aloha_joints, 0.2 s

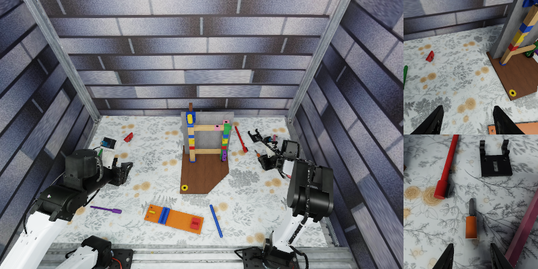R joints -16 103 52 0 -24 -26, 425 -359 36, 65 23 -72, 32 -95 -1, 45. L joints -17 46 55 -43 1 1, 258 226 262, 79 -25 -57, -30 -95 0, 60. Camera -122 -53 875, 64 0 -77, 0 -100 0
[-0.289, 0.796, 0.954, -0.753, 0.010, 0.013, 0.64, -0.286, 1.797, 0.911, -0.008, -0.414, -0.462, 0.48]

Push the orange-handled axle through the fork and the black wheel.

[-0.289, 0.796, 0.954, -0.753, 0.010, 0.013, 0.65, -0.249, 1.853, 0.947, 0.017, -0.352, -0.416, 0.48]
